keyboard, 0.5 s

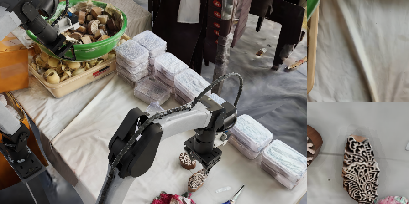R 149 820 586, 0 100 0, 63 0 -78, 59. L -309 615 912, 34 89 32, 70 -1 -72, 93. Camera 917, 0 68 73, 100 0 0

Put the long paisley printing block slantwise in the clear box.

R> a1 f39 s7 x1
